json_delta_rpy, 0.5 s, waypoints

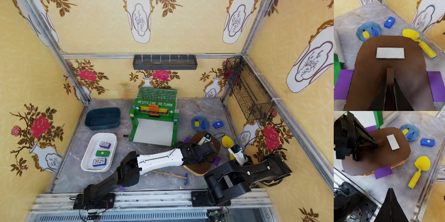R 136 -404 157, 56 36 -75, 54 -84 1, 0. L 229 -278 118, 55 -43 -72, -62 -78 -1, 12. Camera -130 -64 895, 64 -2 -77, -2 -100 1

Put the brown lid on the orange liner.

{"right": {"position": {"x": 0.1, "y": 0.0, "z": 0.1}}, "left": {"position": {"x": -1.6, "y": -2.6, "z": -12.7}, "rotation": {"roll": -1.0, "pitch": 0.4, "yaw": 0.1}, "grip": 0.00}}
